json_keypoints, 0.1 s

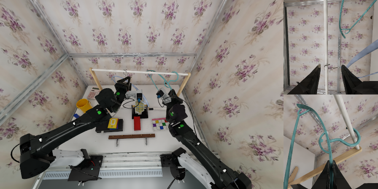R 329 -263 364, 97 -22 13, -23 -53 82, 7. L 346 4 431, 92 -39 10, 10 -2 -99, 51. Camera -56 -60 791, 64 -2 -77, -2 -100 1
{"right": {"points": [212.9, -236.2, 348.3, 332.0, -255.9, 352.6, 325.7, -270.3, 374.7]}, "left": {"points": [236.6, 51.1, 418.1, 350.1, 3.7, 395.3, 342.6, 5.1, 466.0]}}

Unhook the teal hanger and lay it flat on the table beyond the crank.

{"right": {"points": [212.5, -236.8, 352.0, 330.6, -258.5, 361.4, 325.6, -269.2, 377.5]}, "left": {"points": [249.3, 39.5, 428.3, 362.3, -9.3, 407.0, 353.6, -9.9, 476.2]}}
